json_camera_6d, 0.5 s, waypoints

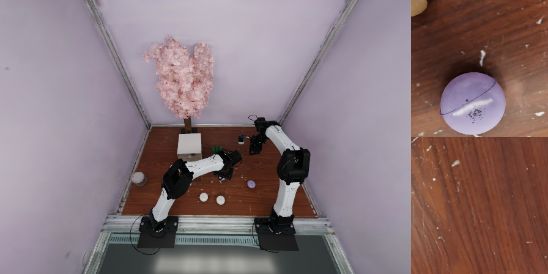R 302 87 907, -16 60 79, 30 -73 61, 54. L 109 235 858, 7 51 86, 94 25 -23, 55. Camera 876, -1 -64 -77
{"right": {"position": [0.302, 0.087, 0.907], "rotation": [-0.940, -0.334, 0.067, 0.303, -0.730, 0.613], "gripper": 0.054}, "left": {"position": [0.109, 0.235, 0.858], "rotation": [0.334, -0.822, 0.461, 0.940, 0.253, -0.230], "gripper": 0.055}}

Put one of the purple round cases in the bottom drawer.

{"right": {"position": [0.302, 0.086, 0.907], "rotation": [-0.940, -0.334, 0.067, 0.303, -0.730, 0.612], "gripper": 0.053}, "left": {"position": [0.110, 0.255, 0.901], "rotation": [0.347, -0.817, 0.461, 0.936, 0.268, -0.230], "gripper": 0.071}}
